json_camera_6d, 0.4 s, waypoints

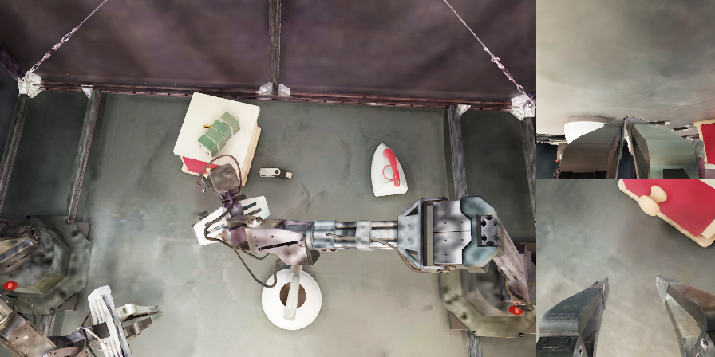R -108 68 1014, -42 -15 89, 87 -36 35, 48. L -218 264 944, 64 -5 77, -45 -84 31, 0. Camera 1037, 0 -34 -94
{"right": {"position": [-0.108, 0.068, 1.014], "rotation": [-0.271, -0.921, -0.281, 0.865, -0.361, 0.348], "gripper": 0.048}, "left": {"position": [-0.218, 0.264, 0.944], "rotation": [-0.630, 0.542, 0.556, -0.447, -0.839, 0.311], "gripper": 0.000}}

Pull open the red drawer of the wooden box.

{"right": {"position": [-0.127, 0.056, 1.021], "rotation": [0.256, -0.908, -0.332, 0.929, 0.135, 0.346], "gripper": 0.048}, "left": {"position": [-0.218, 0.264, 0.944], "rotation": [-0.630, 0.541, 0.557, -0.445, -0.839, 0.312], "gripper": 0.000}}
